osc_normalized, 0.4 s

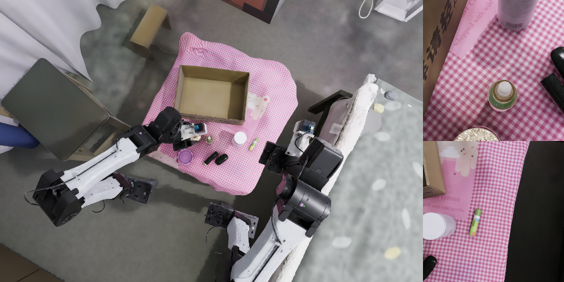R 277 -277 321, 50 1 -87, -1 -100 -2, 95. L 275 6 127, 30 -58 -76, -90 -44 -1, 43. Camera 154 -94 930, 15 4 -99, 29 -96 0

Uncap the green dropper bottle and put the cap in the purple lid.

[0.000, 0.000, 0.000, 0.000, 0.000, 0.000, -1.00, -0.002, 0.000, -0.003, -0.001, -0.005, 0.004, 0.09]
